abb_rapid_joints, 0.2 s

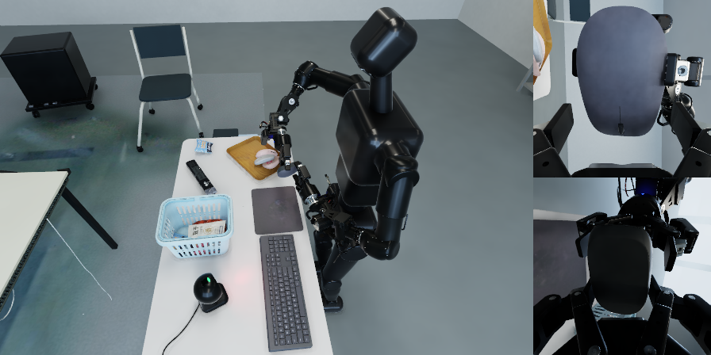R joints 67 -45 -14 88 -46 35 32, 286 -63 195, -5 92 -40, -9 39 91, 65. L joints -2 7 -40 -86 -102 25 28, 248 -80 198, 33 -93 16, 0 17 99, 87. Camera 409 851 1079, -3 -71 -71, -100 5 0
T_ROB_R: MoveAbsJ [67.4,-44.6,-14.2,87.7,-46.0,34.9,31.9], vmax, fine, tool0;
T_ROB_R: g_MoveTo 64.7;
T_ROB_L: MoveAbsJ [-1.7,6.5,-39.9,-86.2,-102.2,24.5,27.7], vmax, fine, tool0;
T_ROB_L: g_MoveTo 87.4;

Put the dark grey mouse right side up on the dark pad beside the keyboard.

T_ROB_R: MoveAbsJ [67.6,-44.6,-13.8,87.8,-45.8,34.9,31.5], vmax, fine, tool0;
T_ROB_R: g_MoveTo 23.5;
T_ROB_L: MoveAbsJ [-2.7,5.9,-38.9,-85.3,-102.5,23.5,28.4], vmax, fine, tool0;
T_ROB_L: g_MoveTo 46.6;
